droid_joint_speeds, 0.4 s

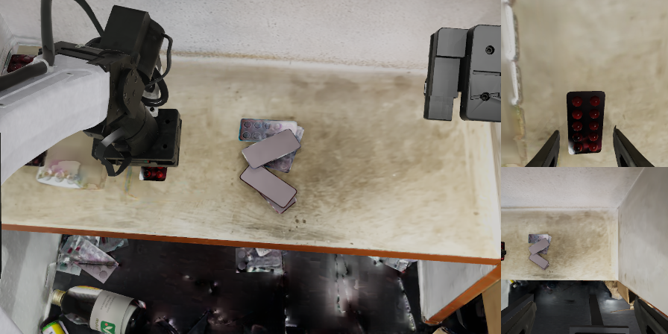R joints 16 77 98 -84 7 14, 273 -170 305, 48 2 -88, 1 -100 -1, 92. L joints -10 101 59 -38 3 -11, 329 166 18, 17 -7 -98, 2 -100 8, 50. Camera 1 3 700, 43 4 -90, 8 -100 -1

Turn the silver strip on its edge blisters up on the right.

[0.00, 0.00, 0.00, 0.00, 0.00, 0.00, 0.00, -0.03, -0.11, 0.18, -0.27, 0.01, 0.12, 0.46]
